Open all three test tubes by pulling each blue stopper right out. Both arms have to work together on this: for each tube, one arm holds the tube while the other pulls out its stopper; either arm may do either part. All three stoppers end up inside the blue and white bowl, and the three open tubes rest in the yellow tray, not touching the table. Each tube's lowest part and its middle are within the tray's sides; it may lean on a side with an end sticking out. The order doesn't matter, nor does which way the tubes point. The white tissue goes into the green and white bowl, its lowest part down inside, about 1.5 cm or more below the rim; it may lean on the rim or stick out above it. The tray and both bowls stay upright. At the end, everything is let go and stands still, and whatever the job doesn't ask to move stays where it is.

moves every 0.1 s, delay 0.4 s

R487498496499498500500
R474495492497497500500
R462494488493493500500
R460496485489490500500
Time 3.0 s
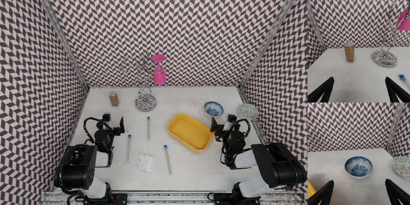C551 R590691373506512599600501494094 L441690375505512599600499495094

R472504488486492499500
R471509490483491498500
R466511489480488497500
R472510490483490498500
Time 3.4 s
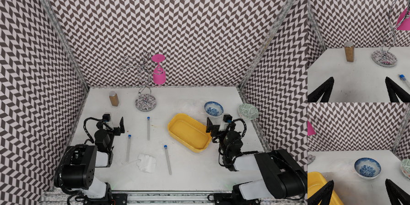C551 R580687370498512599600501502094 L441690375505512599600499495094

R470509488482488497500
R466511485481486496500
R470509487484488497500
R468506484484487496500
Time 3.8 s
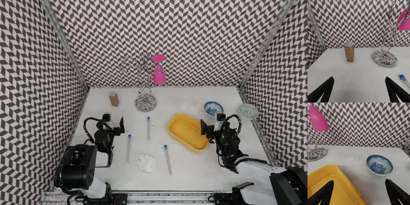C551 R570685367488523597599500513094 L441690375505512599600499495094

R466508482483486495500
R471506484486488496500
R469505483486487496500
R467508480485485494500
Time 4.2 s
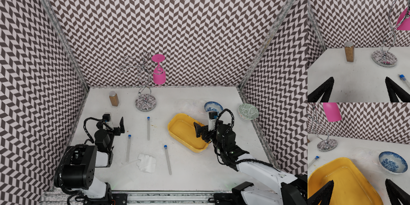C551 R561686364477536590597499525094 L441690375505512599600499495094

R471506483487487495500
R469507482487486494500
R468511479486485492500
R473509482488487493500
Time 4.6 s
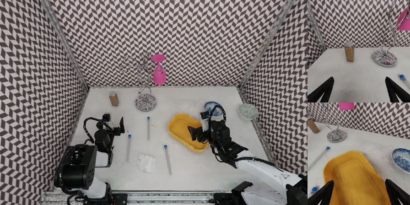C551 R551687360467548581593500537094 L441690375505512599600499495094

R471508480488486492500
R470510478487485490500
R474508481489487491500
R473509479489486490500
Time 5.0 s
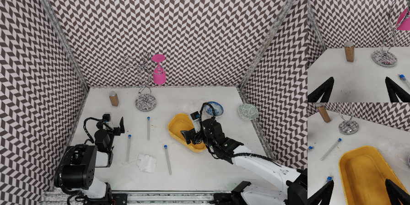C551 R540688356459559570586500550094 L441690375505512599600499495094

R472511477488485489500
R476509480490487491500
R474510478490486490500
R474511476489484488500
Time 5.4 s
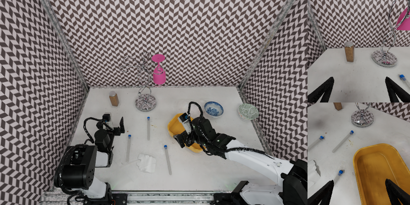C551 R531690351455569557579500561094 L441690375505512599600499495094

R477509480491486490500
R475510478490485489500
R476512474490485487500
R479510478491487489500
